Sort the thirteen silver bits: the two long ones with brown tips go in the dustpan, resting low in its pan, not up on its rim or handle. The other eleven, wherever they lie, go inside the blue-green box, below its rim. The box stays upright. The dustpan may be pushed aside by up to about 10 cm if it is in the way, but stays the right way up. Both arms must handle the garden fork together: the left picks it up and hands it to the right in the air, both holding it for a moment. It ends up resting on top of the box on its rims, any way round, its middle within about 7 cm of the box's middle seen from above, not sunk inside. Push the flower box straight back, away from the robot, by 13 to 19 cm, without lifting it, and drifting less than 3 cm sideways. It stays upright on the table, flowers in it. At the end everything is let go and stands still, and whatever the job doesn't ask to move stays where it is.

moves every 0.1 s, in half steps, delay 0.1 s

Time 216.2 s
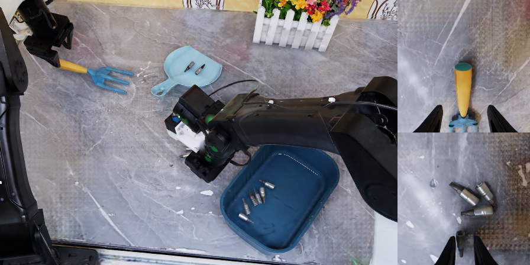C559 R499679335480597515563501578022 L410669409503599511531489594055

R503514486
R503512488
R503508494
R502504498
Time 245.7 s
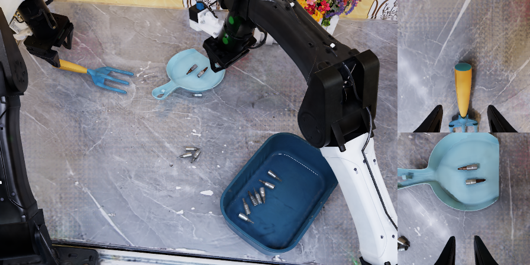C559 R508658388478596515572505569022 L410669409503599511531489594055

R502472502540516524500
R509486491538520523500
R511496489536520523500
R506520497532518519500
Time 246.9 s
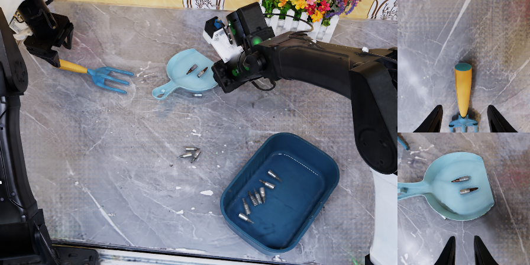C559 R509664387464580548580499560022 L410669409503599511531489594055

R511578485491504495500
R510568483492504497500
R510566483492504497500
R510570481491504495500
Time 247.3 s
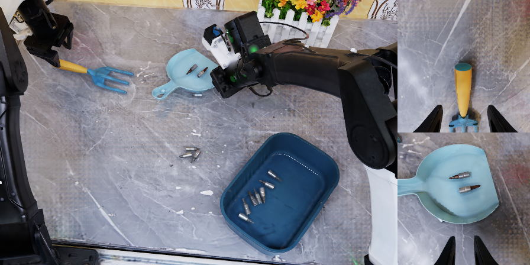C559 R509669387464580548580499560022 L410669409503599511531489594055

R512576479489502495500
R512578477489502495500
R514574477489502495500
R514566477489504495500
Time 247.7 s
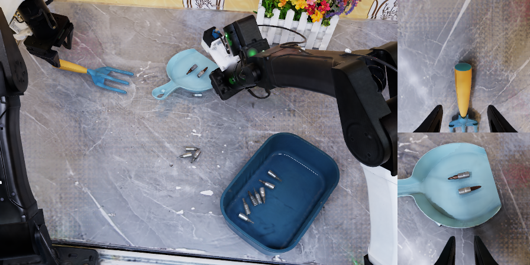C559 R508672388464580548580499560022 L410669409503599511531489594055

R514558477489504495500
R514556475489504495500
R514554475489502495500
R516556474489502493500
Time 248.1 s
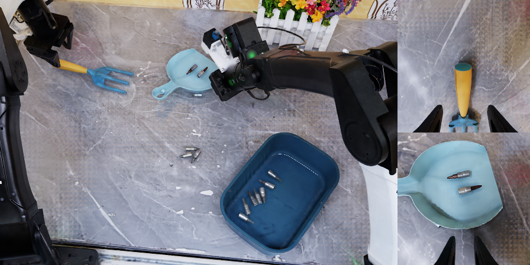C559 R508673388464580549580499560022 L410669409503599511531489594055

R514550477489502493500
R508534483493502495500
R503512494
hold
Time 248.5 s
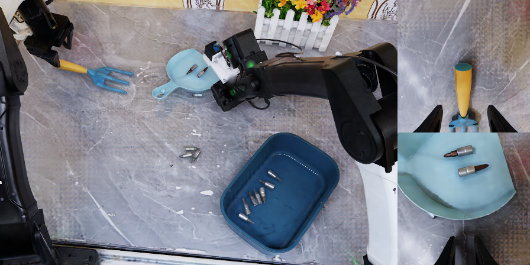C559 R510680385467583545580500559022 L410669409503599511531489594055

R500494504
R500494502
R500494502
R500496500
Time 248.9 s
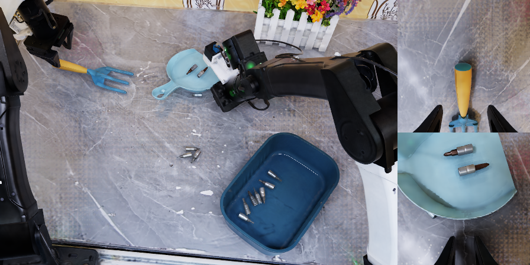C559 R510680385467583545581500559022 L410669409503599511531489594055

R500496500
R500496500
R500496500
R500496500
R500496500
R495498509491500495500
R490502517483500490500
R482504526479500486500
R482516522474500482500
R489530507474500482500
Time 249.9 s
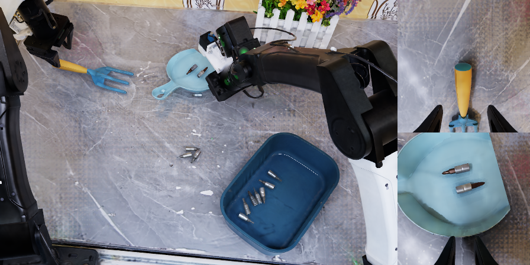C559 R507677391469585543581499559022 L410669409503599511531489594055

R492538501479500486500
R501540488481500490500
R501538492485500491500
R497532494485500491500
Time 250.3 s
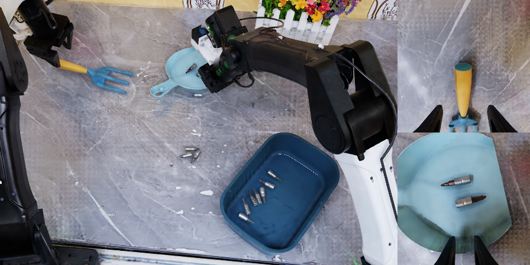C559 R504677394472587540581499559022 L410669409503599511531489594055

R494532501487500493500
R496528496489498493500
R496522496491498495500
R496518498491500495500
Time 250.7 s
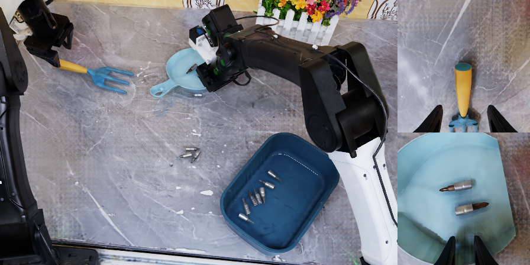C559 R503679396473589538581499559022 L410669409503599511531489594055

R492518503491500495500
R491516507494500497500
R492514503494500497500
R498514498494500497500
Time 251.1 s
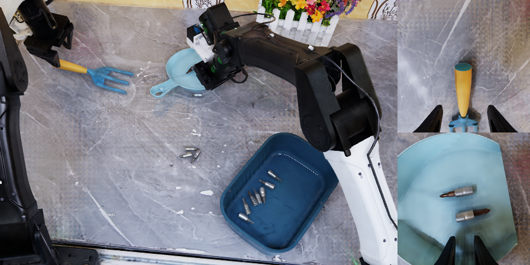C559 R502679397474589537581499559022 L410669409503599511531489594055

R499516494494500497500
R499516494494498497500
R500516496494500497500
R500514496
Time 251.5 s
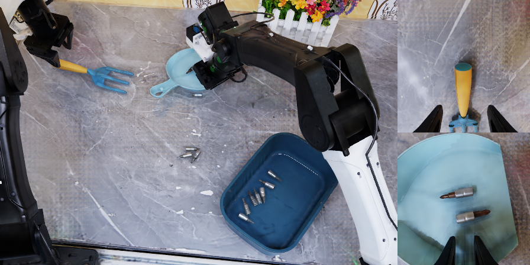C559 R501679397474590536581500559022 L410669409503599511531489594055

R500514496
R501510494
R501508494
R501508494
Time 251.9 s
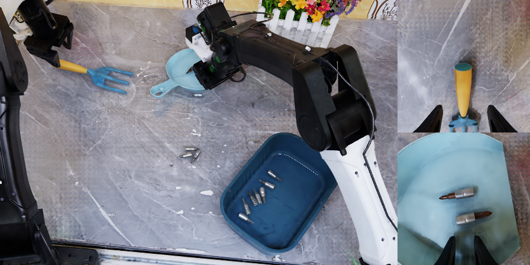C559 R501680397475590535581500559022 L410669409503599511531489594055

R501508494
R502508496
R502508496
R502508496
R502508496
R502508496
R502508496
R502508496
R500474500502500502500
R496438504509500505500
R497406506511500507500
R495374509515500509500
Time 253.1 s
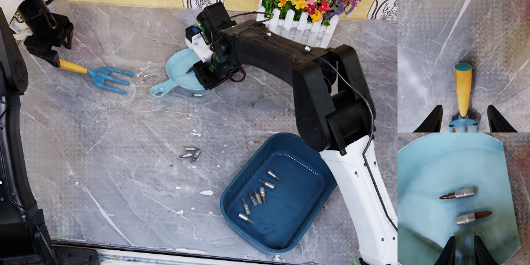C559 R501680397475590535581500559022 L410669409503599511531489594055

R500352498511500505500
R497354506515500507500
R500346502513502505500
R514370481504504502500
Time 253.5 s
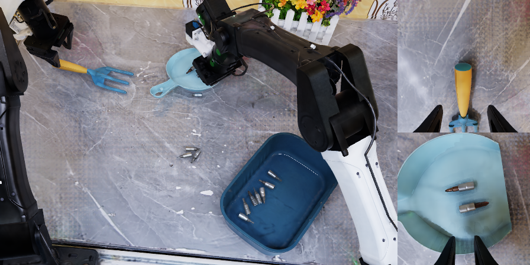C559 R502673395477592532581500559022 L410669409503599511531489594055

R528394459498506496500
R534430453493506493500
R532458455491506491500
R523492472491506491500
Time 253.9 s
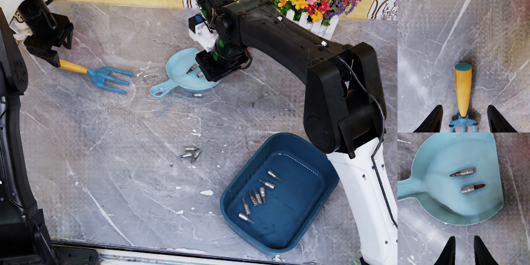C559 R505667389481595525582501557022 L410669409503599511531489594055

R516512482491504491500
R508506495497502494500
R504518502498502496500
R503518506
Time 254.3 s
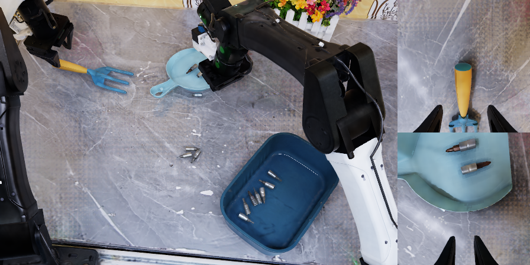C559 R508672385487598518583501555022 L410669409503599511531489594055

R501512510504500500500
R499508512504500500500
R497500514506500501500
R497500514506500501500
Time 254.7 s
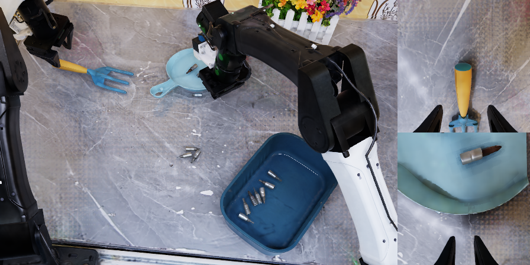C559 R509677383490598514583501555022 L410669409503599511531489594055

R496490516508500503500
R496490518510500503500
R496496516508500503500
R497502514508500501500
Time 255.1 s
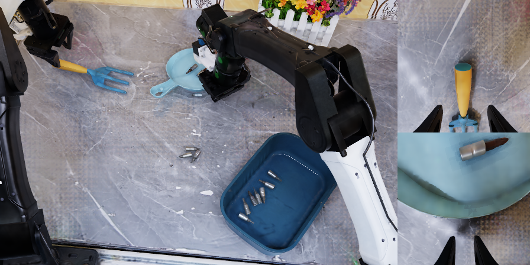C559 R509679383490599513583501555022 L410669409503599511531489594055

R499504512506500501500
R499498512506500501500
R497492514508500503500
R497488514508500503500
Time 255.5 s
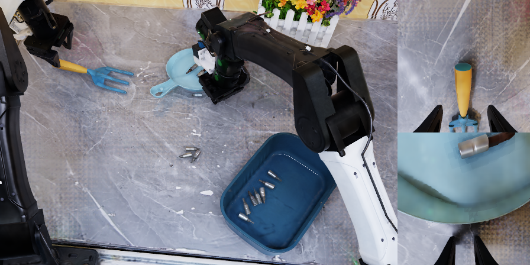C559 R509681383491599513584501555022 L410669409503599511531489594055

R497488514508500503500
R497488514508500503500
R497490514508500503500
R497490514508500503500
R497490514508500503500
R497490512506500503500
R499490510
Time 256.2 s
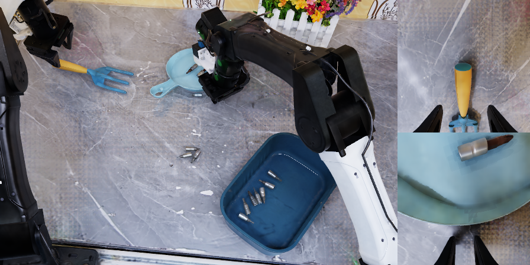C559 R509681384490599514584500555022 L410669409503599511531489594055

R501490508
R502490504
R502490502
R502490500
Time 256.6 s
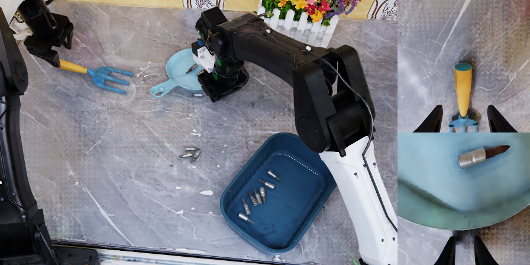C559 R508681385489598516584500555022 L410669409503599511531489594055

R502490500
R502490500
R502492498
R500492498
R500492498
R500492498
R500492500
R500492500
R500492502
R491492513506500503500
R484492524511500507500
R479494532517500510500
R474494541521500512500
R470498545523500514500
R472498545524500516500
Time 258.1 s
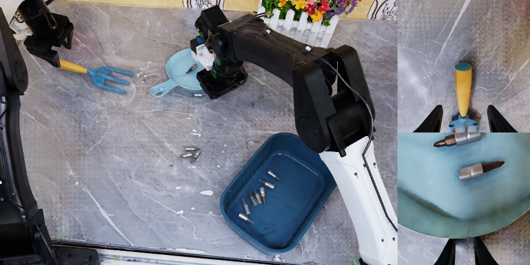C559 R506681388486597521584500555022 L410669409503599511531489594055

R479500534517500512500
R479498532517500512500
R477498532517500512500
R477500530517500512500
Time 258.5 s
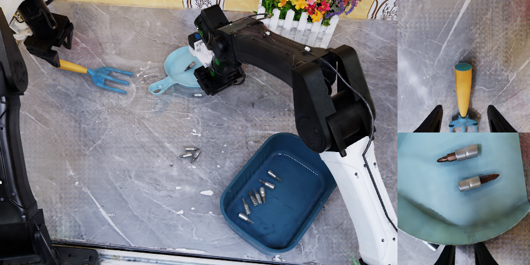C559 R504681391482595528583499555022 L410669409503599511531489594055

R482500526515500511500
R482500524513500511500
R482498524513500511500
R482498526513500511500
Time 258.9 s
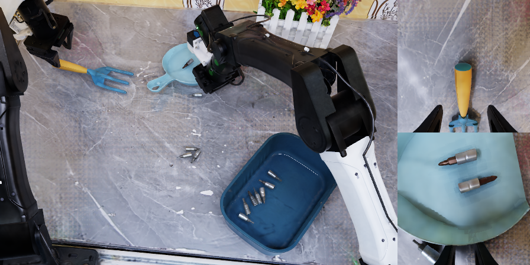C559 R502681394480592532583499555022 L410669409503599511531489594055

R482498526515500511500
R484500522513500509500
R487500515509500507500
R489498513507500507500
